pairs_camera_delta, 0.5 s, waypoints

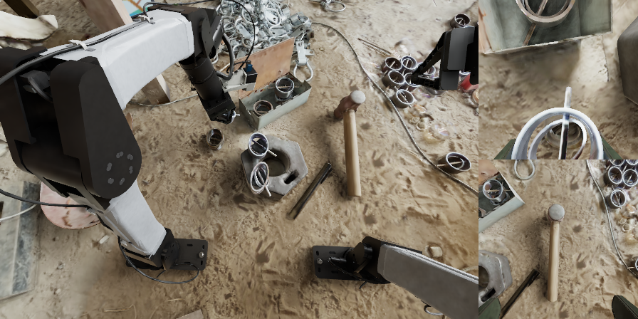R 319 -126 292, 5 -11 99, 100 0 -5, 92. L -45 -131 539, 24 36 90, 40 81 -43, 62. Camera 542, -4 -38 -92

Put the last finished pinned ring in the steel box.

R: position x=+0 y=+0 z=+0 rotation rx=+0.1 ry=+0.0 rz=+0.0 grip=+1 | L: position x=+1 y=-11 z=-14 rotation rx=+2.0 ry=+0.7 rz=-0.9 grip=-41
